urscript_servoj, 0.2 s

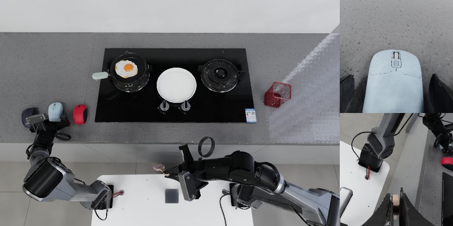R joints 65 59 -65 29 50 -58, 56 10 235, 0 84 -55, 90 24 36, 5. L joints 52 96 -38 71 -41 -45, 332 512 24, 87 15 -47, 17 -99 1, 80. Camera -3 4 893, 36 0 -93, -1 -100 -1
servoj([1.1269, 1.0327, -1.1409, 0.4982, 0.8802, -1.0207]) # right
rq_move(241) # right
servoj([0.9114, 1.6678, -0.6681, 1.2377, -0.7181, -0.7905]) # left
rq_move(51) # left

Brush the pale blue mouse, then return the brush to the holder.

rq_move(255) # right
servoj([0.9100, 1.6755, -0.6609, 1.2212, -0.7220, -0.7712]) # left
rq_move(50) # left
